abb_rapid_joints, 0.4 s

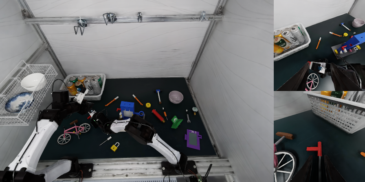R joints 61 144 98 19 13 5, 343 259 27, 61 66 -44, 75 -66 3, 29. L joints -4 62 59 -37 20 17, 318 229 242, 68 -39 -61, -50 -87 0, 51. Camera -138 -58 879, 65 -1 -76, -2 -100 -1
T_ROB_R: MoveAbsJ [61.4,143.8,98.1,19.4,13.1,4.5], vmax, fine, tool0;
T_ROB_R: g_MoveTo 28.9;
T_ROB_L: MoveAbsJ [-4.3,62.5,59.1,-37.2,20.2,17.4], vmax, fine, tool0;
T_ROB_L: g_MoveTo 51.4;

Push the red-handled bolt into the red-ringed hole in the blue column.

T_ROB_R: MoveAbsJ [61.2,144.6,98.0,18.1,13.2,4.8], vmax, fine, tool0;
T_ROB_R: g_MoveTo 29.0;
T_ROB_L: MoveAbsJ [-4.3,62.5,59.0,-37.2,20.2,17.4], vmax, fine, tool0;
T_ROB_L: g_MoveTo 52.0;
